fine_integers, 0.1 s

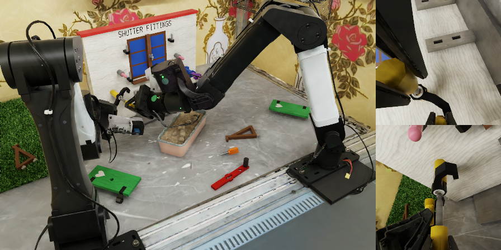R 357 95 120, 79 51 -35, 13 -69 -71, 14. L 387 140 105, 79 -59 -19, -4 25 -97, 12. Camera -355 291 545, 73 -39 -56, -47 -88 0
35653,9514,12045,-20802,2983,-10991,1443,38726,14046,10537,-7394,18730,-14128,1167

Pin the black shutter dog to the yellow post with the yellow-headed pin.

36098,9550,12058,-20826,2947,-11001,0,38726,14046,10537,-7400,18729,-14132,0
